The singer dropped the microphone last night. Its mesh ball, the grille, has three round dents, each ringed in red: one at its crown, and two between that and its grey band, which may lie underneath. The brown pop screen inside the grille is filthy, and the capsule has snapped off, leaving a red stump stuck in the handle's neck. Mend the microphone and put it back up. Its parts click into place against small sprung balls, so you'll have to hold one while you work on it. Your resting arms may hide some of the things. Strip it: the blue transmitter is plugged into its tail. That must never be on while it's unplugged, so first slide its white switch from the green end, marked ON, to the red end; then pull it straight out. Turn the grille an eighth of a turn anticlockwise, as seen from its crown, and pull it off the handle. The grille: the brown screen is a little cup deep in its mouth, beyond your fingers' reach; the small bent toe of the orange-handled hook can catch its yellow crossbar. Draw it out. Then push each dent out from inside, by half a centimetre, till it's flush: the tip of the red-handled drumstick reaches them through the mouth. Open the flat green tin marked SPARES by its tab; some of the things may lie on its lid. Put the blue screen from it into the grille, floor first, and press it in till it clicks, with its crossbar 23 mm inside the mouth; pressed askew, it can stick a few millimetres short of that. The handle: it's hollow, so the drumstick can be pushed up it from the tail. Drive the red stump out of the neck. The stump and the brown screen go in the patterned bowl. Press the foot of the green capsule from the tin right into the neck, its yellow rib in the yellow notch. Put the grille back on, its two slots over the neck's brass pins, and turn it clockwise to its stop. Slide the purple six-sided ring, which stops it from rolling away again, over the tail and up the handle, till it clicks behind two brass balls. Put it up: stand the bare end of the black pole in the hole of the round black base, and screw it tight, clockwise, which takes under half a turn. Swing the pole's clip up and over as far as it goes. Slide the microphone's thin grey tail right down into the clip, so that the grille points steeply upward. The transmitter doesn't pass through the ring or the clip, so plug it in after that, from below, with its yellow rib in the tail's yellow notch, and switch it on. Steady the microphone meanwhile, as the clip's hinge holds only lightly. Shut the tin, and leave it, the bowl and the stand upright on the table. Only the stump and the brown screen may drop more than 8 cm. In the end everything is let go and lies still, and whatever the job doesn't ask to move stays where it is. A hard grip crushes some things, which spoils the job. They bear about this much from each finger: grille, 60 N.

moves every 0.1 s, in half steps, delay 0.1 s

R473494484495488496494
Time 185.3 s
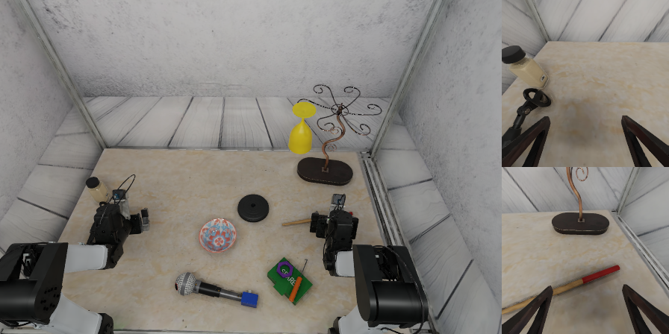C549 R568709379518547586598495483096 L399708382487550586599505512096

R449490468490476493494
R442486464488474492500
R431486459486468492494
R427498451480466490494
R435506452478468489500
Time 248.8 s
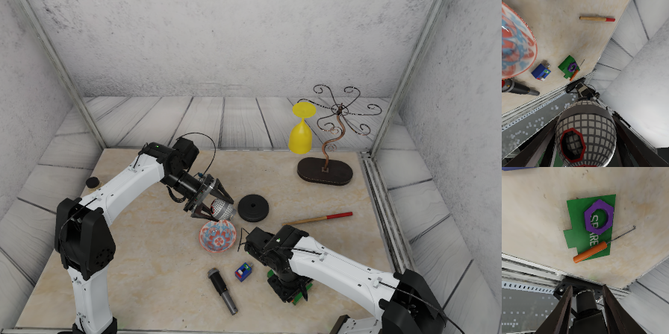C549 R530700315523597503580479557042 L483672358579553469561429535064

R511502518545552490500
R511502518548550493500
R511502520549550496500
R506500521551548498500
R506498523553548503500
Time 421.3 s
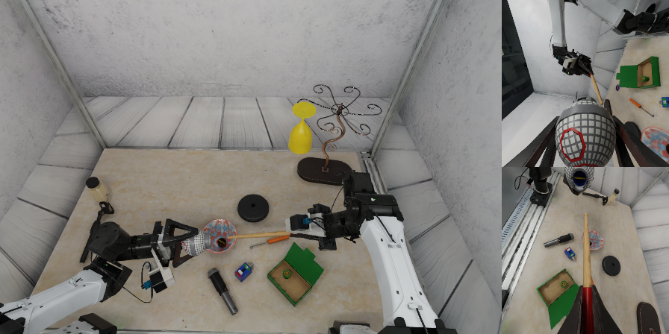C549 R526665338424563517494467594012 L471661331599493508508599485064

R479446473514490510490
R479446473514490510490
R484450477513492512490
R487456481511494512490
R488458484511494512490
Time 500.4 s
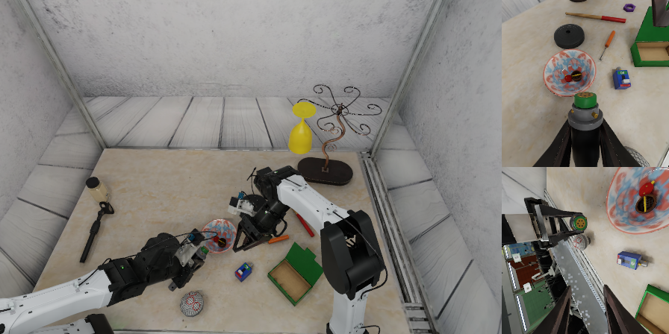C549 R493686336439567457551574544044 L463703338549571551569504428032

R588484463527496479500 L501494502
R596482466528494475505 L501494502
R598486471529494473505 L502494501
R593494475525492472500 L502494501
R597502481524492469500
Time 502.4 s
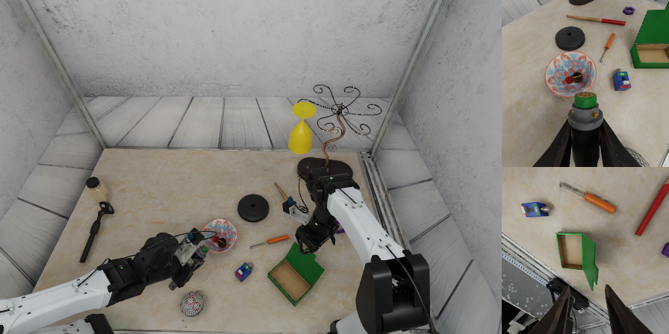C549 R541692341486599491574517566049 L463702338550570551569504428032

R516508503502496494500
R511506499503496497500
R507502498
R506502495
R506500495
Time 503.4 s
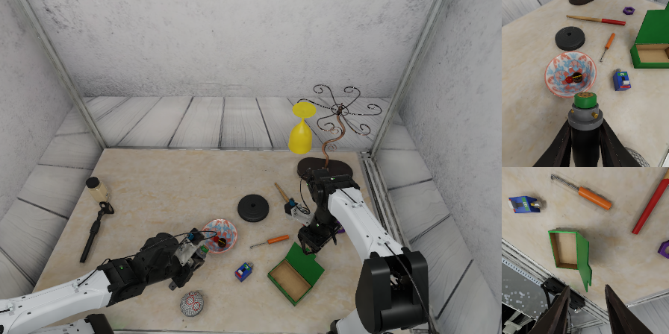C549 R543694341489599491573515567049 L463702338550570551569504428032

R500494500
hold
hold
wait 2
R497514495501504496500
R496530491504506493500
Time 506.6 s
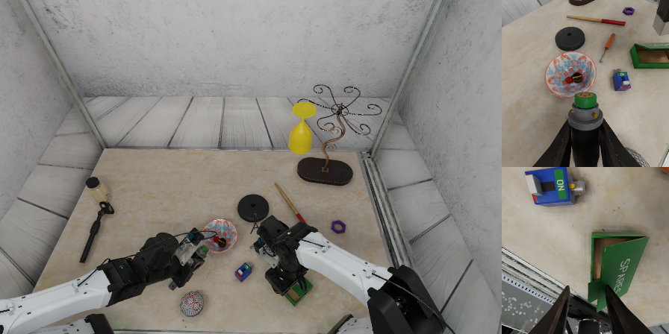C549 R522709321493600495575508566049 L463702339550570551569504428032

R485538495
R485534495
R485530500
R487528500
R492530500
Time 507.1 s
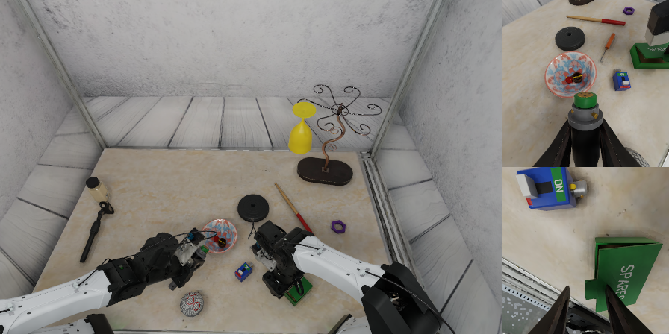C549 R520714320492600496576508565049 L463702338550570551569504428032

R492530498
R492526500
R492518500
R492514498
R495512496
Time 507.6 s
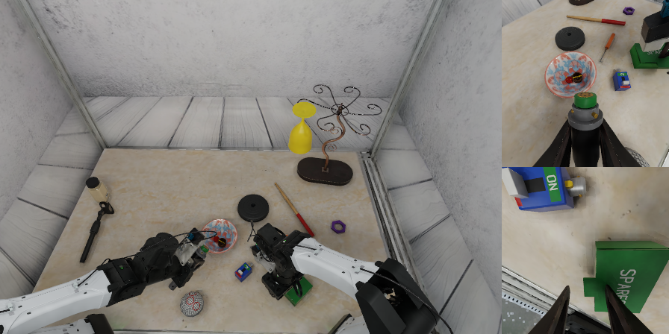C549 R520717321492600496576508564049 L463702338550570551569504428032

R495512494
R495510494
R497508497
R499508498
R499506498
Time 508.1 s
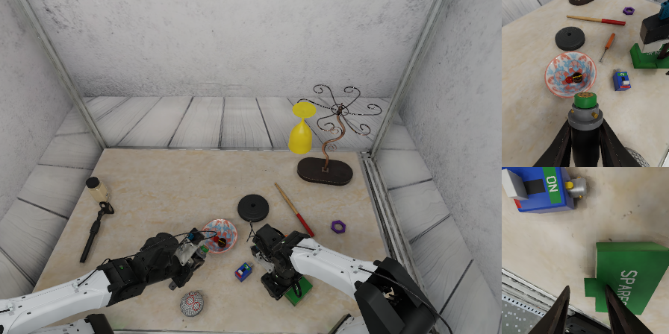C549 R519717321492600497576508564049 L463702338550570551569504428032

R499506496
R499506496
R499478496 L498468535500508500490
R499448498 L497438568500516500490
R481436492498498499508 L491432587500520500490
R461432491500496500508 L488452576499526502490
R453440482500494500500 L486484554493530504490
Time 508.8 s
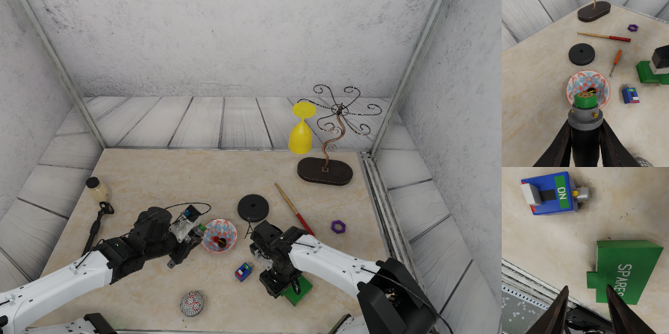C549 R517712320493600496576508565054 L461691352551567554569505428032

R469458485 L491508524490526505490
R462464487499500496510 L489508530493524504490
R451464483497500495510 L484502539493524502490
R432456482499496496506 L474498561494522500490
R451464490 L481500544496518499490
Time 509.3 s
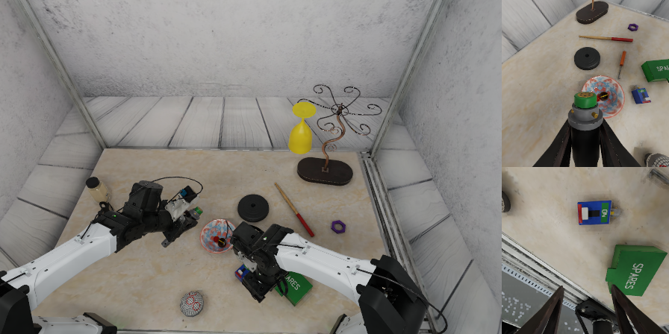C549 R507705317493600495572508569066 L456688364554570547561505421032

R451468490501500496512 L497506512496516499490
R447470489502498494511 L506514485494514498490
R427464485504494495506 L509514484494510498490
R448470493504498495500 L508512488494508498490
R452474494504498495514 L507512490494506498490
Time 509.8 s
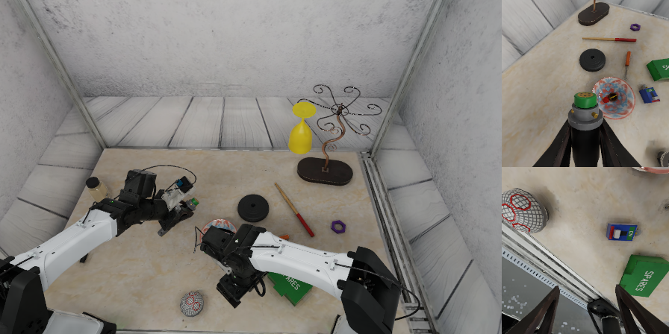C549 R493699313494600495568508573077 L454687369556569545558506419032

R449478495504498493513 L507512490494506498490
R429476492504494493507 L505512491494504498490
R448482493504496495500 L504510495
R449488495504494495500 L501508496
R447492497504494493500 L501506498
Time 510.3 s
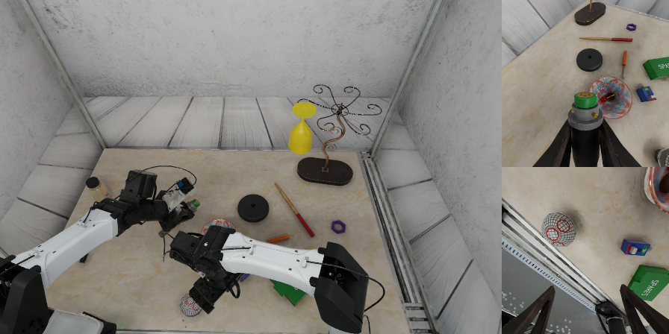C549 R480697311496600496565506576090 L455687368558570542556504417032

R430494498506490493500 L501504498
R444496498506492493500
R462502501504494493500
R472506504504496493500
R471508506504494495500
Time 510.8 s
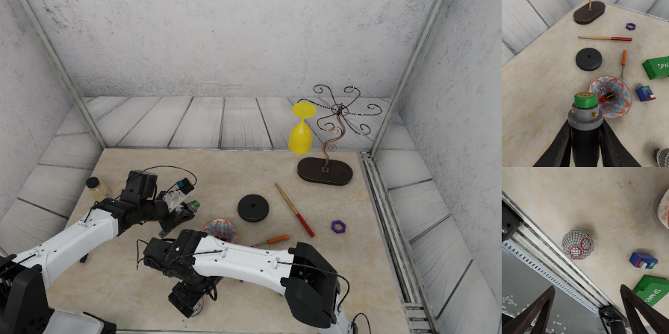C549 R468697310498600497561504579090 L455688368558570542556503417032

R472508504506494495500
R478504504506494495500
R480502505505494497500
R484500506505496497500
R486502506503496497500
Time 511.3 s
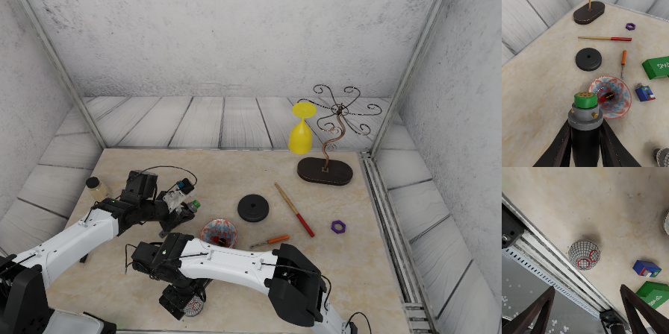C549 R462700309500600497559502581090 L455688368558570542556503417032

R486502506503494497500
R484502506503494497500
R490500505503494497500
R494498505503496497500
R501496504503496497500
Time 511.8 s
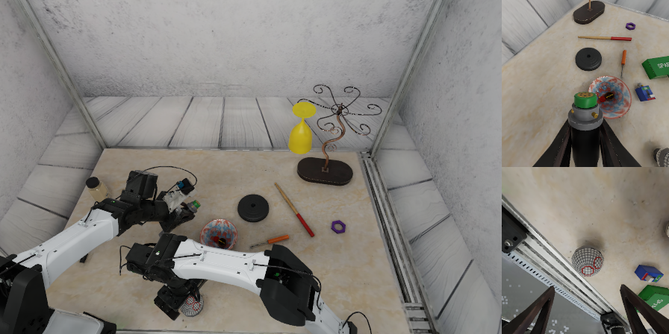C549 R459701310500600497558502581090 L455688368558570542556503417032

R501494504505496497500
R500496506505496497500
R500496506505496497500
R501496504
R501500502
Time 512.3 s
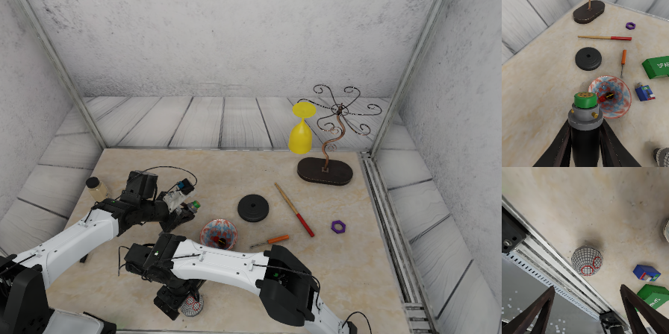C549 R459700310501600499557500582090 L455688368558570541556503417032

hold
hold
hold
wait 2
R498526501
R496550501
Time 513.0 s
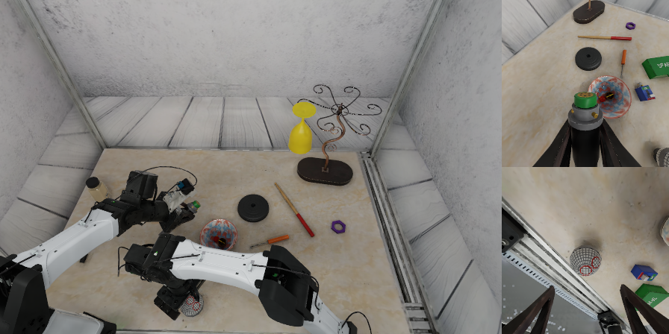C549 R459701310502600500556499583090 L455688368558570541556503417032

R498554501
R498560501
R493554502
R493552502
R493544502
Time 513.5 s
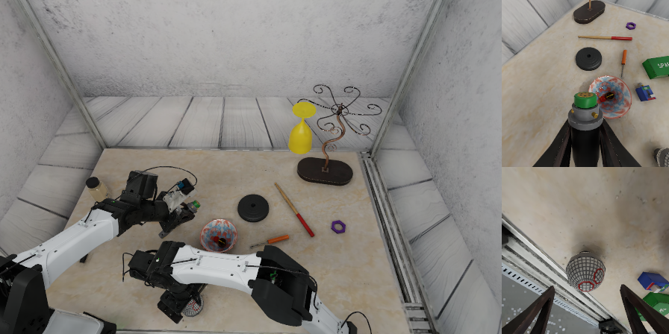C549 R459710310503600500556499583090 L455688368558570542556503417032

R495538503
R498532501
R499530502
R500530500
R502532501
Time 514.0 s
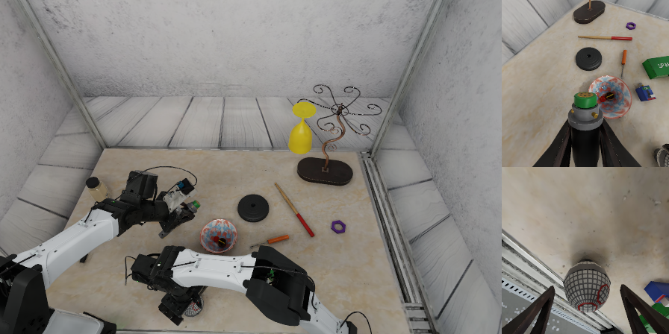C549 R459714310502600500556499583090 L455688368558570542556503417032

R504532499
R504528499
R504520501
R502516501
R504512499
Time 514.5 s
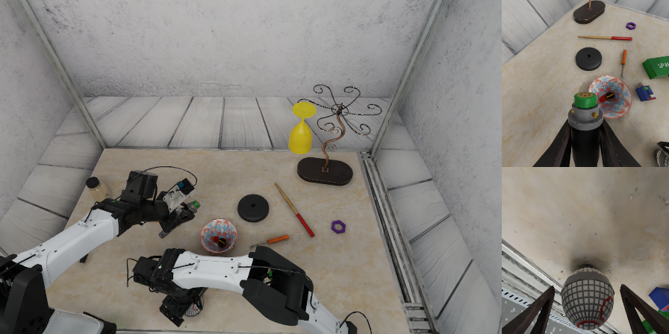C549 R458717310502600500556499583090 L455688368558570542556503417032

R506512500
R506512500
R506512500
R504510499
R504506499
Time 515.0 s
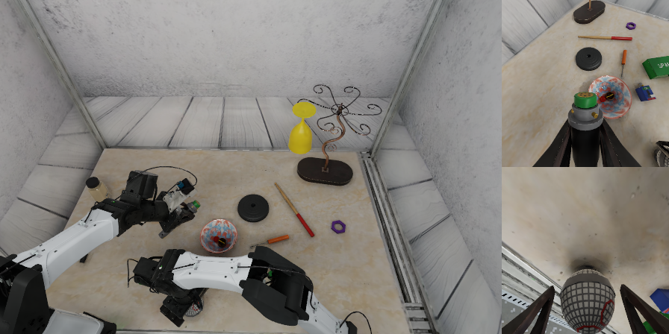C549 R459718310502600500556499583090 L455688368558570542556503417032

hold
hold
hold
hold
R499498502499500502493
R499498502498500501493
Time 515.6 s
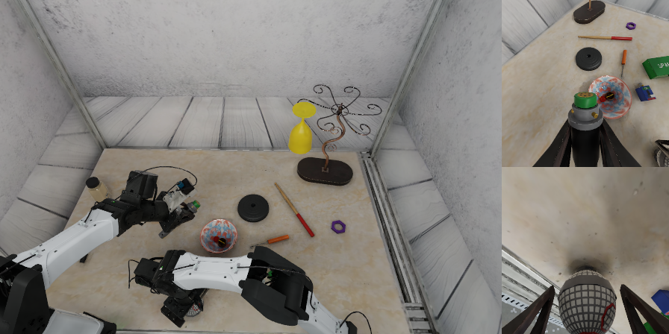C549 R459719310502600500556499583089 L455688368558570542556503417032

R500498500498500501486
R499498498498500501486
R499498498499500502486
R498498499499500502486
R500498500499500502486
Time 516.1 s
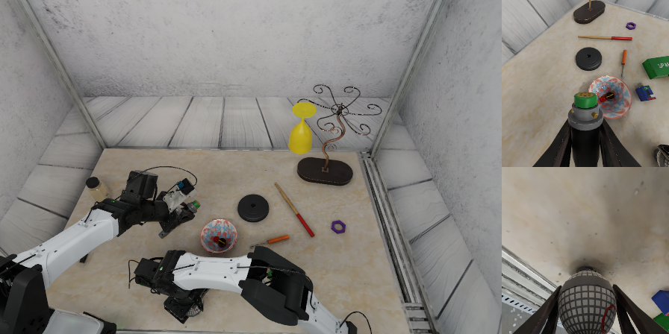C549 R459719310502600500556499583067 L455688368558570542556503417032

R500496500499500502486
R498496499499500502493
R498496499499500502493
R498496499499500502493
hold
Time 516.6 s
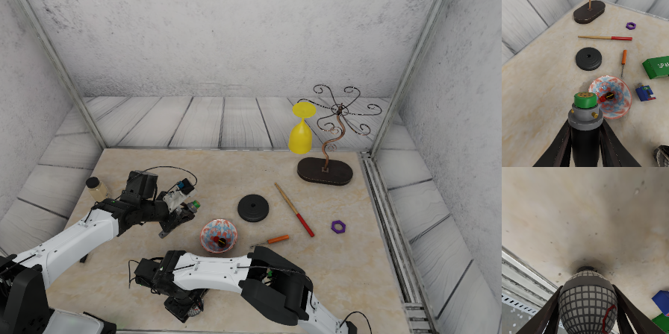C549 R459720310502600500556499583064 L455688368558570542556503417032

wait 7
R500468500
R501438502 L502500499
R501426504
R506412514502504509490 L475488493509506498490
R518412518502508513490 L446478486518508497490
R527418521500510515490 L427464480526512495490
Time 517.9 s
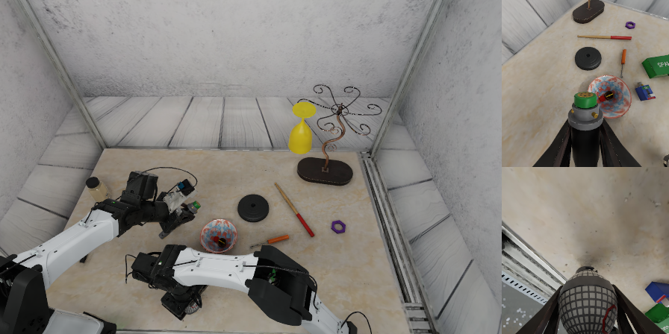C549 R459710311497600498557503582064 L452689367558570542556504417032

R535420523498516520490 L429448471537518494490
R539424524497518526490 L441444460542526493490
R529442521498516522490 L466460461533528495490
R518434524500518529490 L479468456535528496490
R509428526498520535490 L487472450537530496490
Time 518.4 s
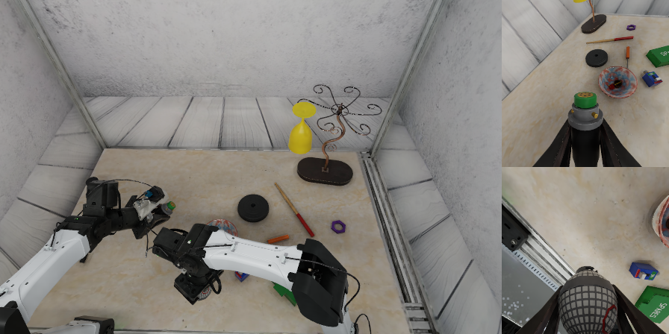C549 R466696315485599497563512577064 L438682363561559553552520417032

R508442521497518530490 L491478454530524496490
R505430526498522535490 L499466446538524497490
R500426527497522539490 L509464434543526496490
R498424527496524543490 L522470417547526497490
R493418529497526545490 L536470415549526498490
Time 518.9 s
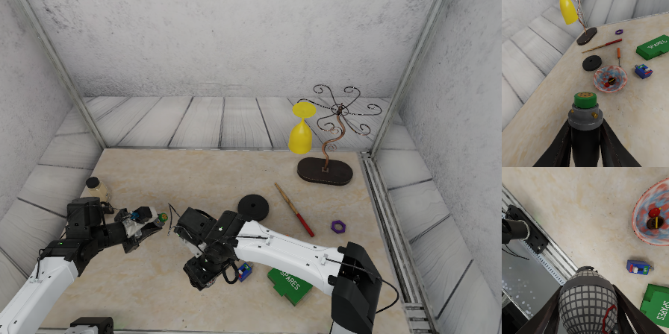C549 R470685319465594498567527569064 L436679353567548557544537418032

R485436523498520537490 L537474438538522499490
R480444519498518535490 L544482442534518499490
R477450520496518534490 L547484445532514499490
R479448521496520534490 L549496439529510500490
R472430525498524541490 L527490466521502498490
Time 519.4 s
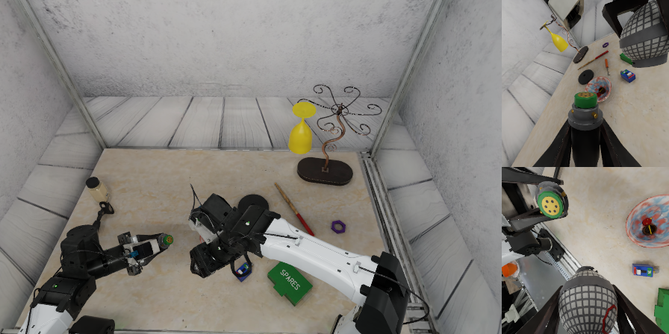C549 R471675322446584501568543560064 L445677337576534556531557424032

R467422528499526546490 L503486497513494498490
R470436525499520539490 L489492517502488499490
R466442523498520537490 L492494512502490499490
R463448520499518533490 L495494509502494499490
R461450518499516533490 L496494507
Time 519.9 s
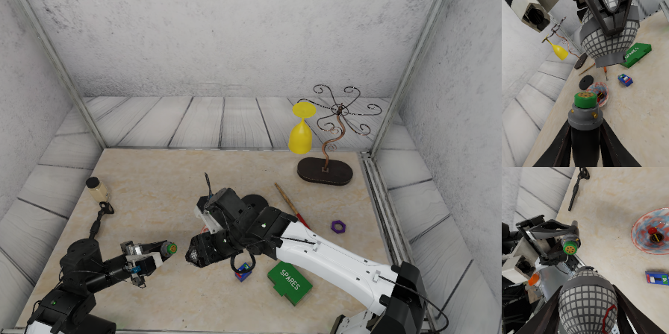C549 R468666325432573506565557550064 L447676334576529558531562428032

R468454518502512528490 L498494506
R470464516502510521490 L499494502
R470472516504506516490
R471482514504506514490
R469488514504504509490
